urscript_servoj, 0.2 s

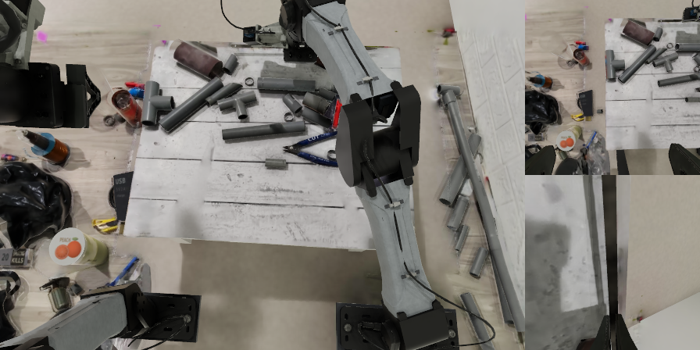R joints 20 153 141 -56 7 -72, 568 -43 31, 39 1 -92, 92 1 39, 6. L joints 12 77 99 -83 7 11, 280 269 318, 48 -2 -88, -2 -100 1, 92. Camera 62 -14 727, 29 5 -96, 5 -100 -4
servoj([0.3531, 2.6714, 2.4620, -0.9762, 0.1240, -1.2516]) # right
rq_move(238) # right
servoj([0.2107, 1.3479, 1.7222, -1.4549, 0.1149, 0.1963]) # left
rq_move(0) # left

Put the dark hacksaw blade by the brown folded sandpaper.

servoj([0.3367, 2.6910, 2.4489, -0.9594, 0.1395, -1.2471]) # right
rq_move(255) # right
